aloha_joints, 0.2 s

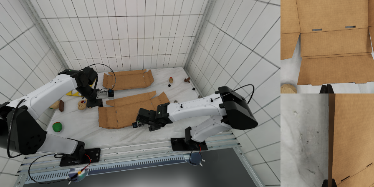R joints 77 77 40 -40 26 -31, 150 -97 48, 48 6 -87, 86 14 49, 2. L joints -19 80 68 -71 12 66, 231 188 146, 5 -24 -97, -100 -8 -3, 0. Camera -164 -1 675, 66 -7 -75, -11 -99 0
[-0.327, 1.390, 1.189, -1.239, 0.215, 1.156, 0.00, 1.337, 1.345, 0.701, -0.692, 0.455, -0.539, 0.03]

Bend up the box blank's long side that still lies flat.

[-0.332, 1.391, 1.197, -1.283, 0.215, 1.159, 0.00, 1.340, 1.333, 0.684, -0.703, 0.425, -0.538, 0.00]
